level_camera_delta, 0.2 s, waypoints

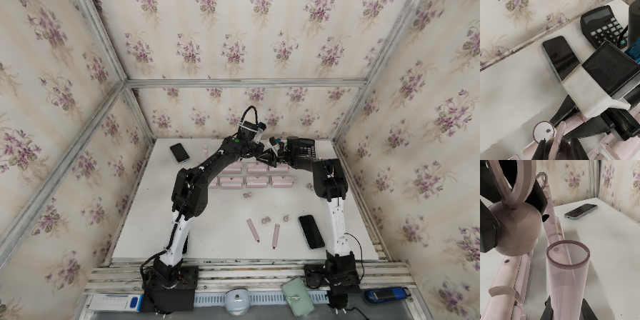R 103 771 652, -99 15 8, 11 18 98, 19. L 98 686 643, 47 66 58, 79 -3 -61, 20. Camera 875, 1 77 63, 100 -1 0

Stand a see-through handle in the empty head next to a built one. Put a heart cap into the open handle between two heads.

R502502495515503501494 L500493499501500499495
